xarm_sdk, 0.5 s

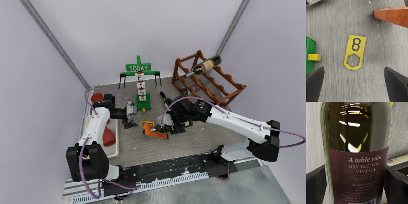R 207 -45 175, 8 48 -87, 99 9 14, 74. L 289 159 172, 0 -87 -49, -99 7 -12, 84. Camera -27 107 824, 53 -8 -84, -17 -99 -1
right.set_servo_cartesian([207.1, -45.1, 174.6, 171.0, -27.9, 99.7])
right.set_gripper_position(712)
left.set_servo_cartesian([289.5, 158.9, 172.0, -166.3, -59.6, -106.0])
left.set_gripper_position(813)

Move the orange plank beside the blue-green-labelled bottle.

right.set_servo_cartesian([207.1, -45.3, 174.6, 171.1, -27.8, 99.6])
right.set_gripper_position(564)
left.set_servo_cartesian([206.9, 170.5, 220.9, -179.6, -61.9, -86.1])
